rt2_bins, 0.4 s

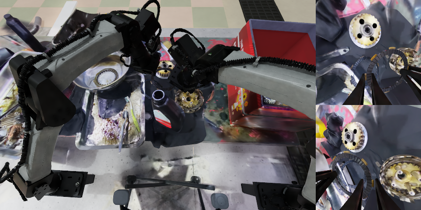R 383 -23 92, 37 26 -89, -35 -85 -39, 25. L 425 75 101, 13 -27 -95, -36 -91 21, 13. Camera 61 19 572, 42 5 -91, 5 -100 -3

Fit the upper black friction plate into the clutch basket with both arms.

0 128 128 128 128 128 128 187 128 128 129 128 128 128 236
